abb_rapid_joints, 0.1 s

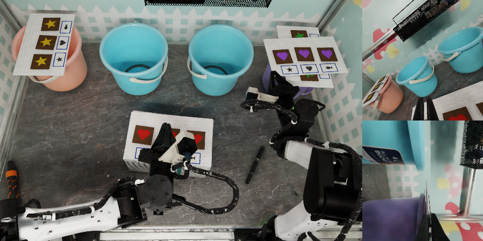R joints -10 101 40 61 -18 -89, 478 -331 188, 99 15 0, 0 0 100, 3. L joints -73 85 46 38 -68 32, 260 8 260, 100 -6 -1, -6 -84 -54, 0. Camera 3 -1 873, 42 -4 -91, -1 -100 5
T_ROB_R: MoveAbsJ [-9.8,101.3,40.1,61.2,-18.0,-88.5], vmax, fine, tool0;
T_ROB_R: g_MoveTo 2.6;
T_ROB_L: MoveAbsJ [-72.9,84.8,45.5,38.0,-68.3,31.9], vmax, fine, tool0;
T_ROB_L: g_MoveTo 0.0;

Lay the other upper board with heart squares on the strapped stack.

T_ROB_R: g_MoveTo 0.0;
T_ROB_L: MoveAbsJ [-68.6,80.5,45.2,34.5,-65.3,38.2], vmax, fine, tool0;
